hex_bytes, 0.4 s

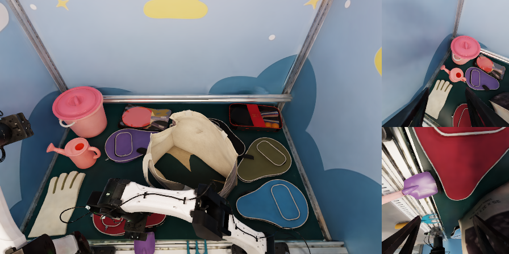R -141 768 218, 21 97 8, 11 -11 99, 96. L -509 483 386, -35 64 69, 88 -2 47, 67. Camera 879, 1 77 63, 100 -1 0

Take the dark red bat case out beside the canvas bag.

done
